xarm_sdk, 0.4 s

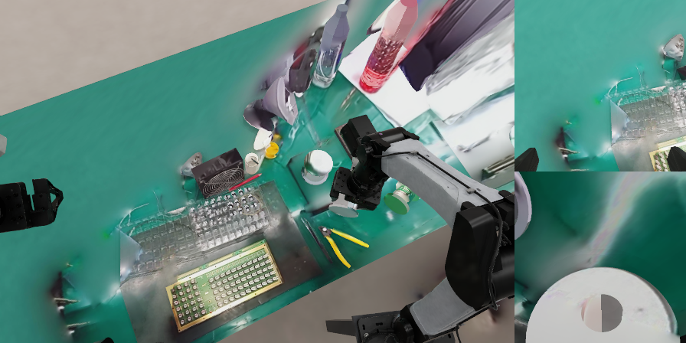R 296 -235 64, -8 10 -99, -43 -90 -6, 58. L 271 360 320, 48 1 -88, 3 -100 1, 94. Camera 56 9 817, 41 -4 -91, -11 -99 0
right.set_servo_cartesian([296.2, -235.4, 63.6, -176.8, 6.3, -25.2])
right.set_gripper_position(518)
left.set_servo_cartesian([271.3, 359.8, 320.2, 179.6, -28.6, 1.8])
left.set_gripper_position(847)

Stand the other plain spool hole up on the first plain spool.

right.set_servo_cartesian([325.6, -223.8, 129.0, -161.2, -9.7, -18.8])
right.set_gripper_position(158)
left.set_servo_cartesian([271.3, 359.8, 320.4, 179.6, -28.7, 1.9])
left.set_gripper_position(850)
